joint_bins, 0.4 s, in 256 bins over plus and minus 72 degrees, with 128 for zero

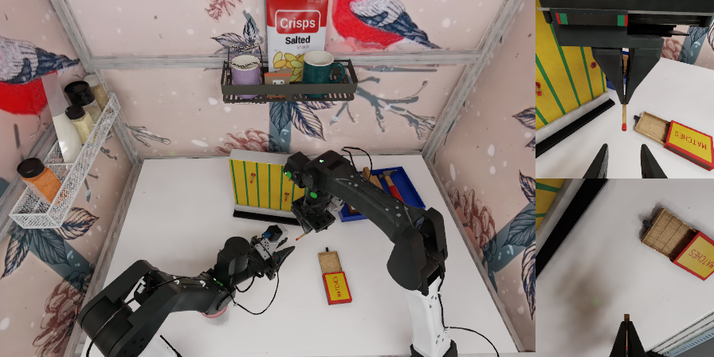R joints 37 122 116 -84 -4 93, 322 -47 150, -4 7 -100, -83 -56 0, 3. L joints -40 89 24 51 15 4, 282 11 141, 55 -80 -24, -82 -57 0, 30. Camera -121 64 888, 65 0 -76, -2 -100 -1

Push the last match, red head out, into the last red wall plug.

128 129 128 128 128 128 0 127 134 137 125 127 128 81
